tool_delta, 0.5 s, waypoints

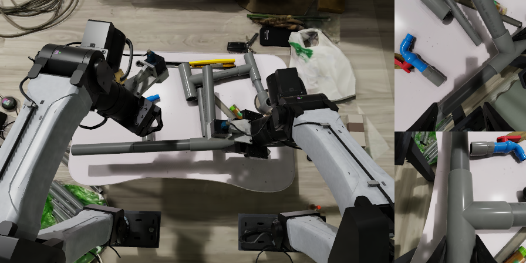R 59 646 147, -65 76 -5, -4 3 100, 31. L -113 572 181, 33 94 -1, 78 -28 -56, 55. Camera 734, -2 96 26, 100 2 0

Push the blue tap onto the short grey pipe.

R526497525499498497469 L487454533529475424501
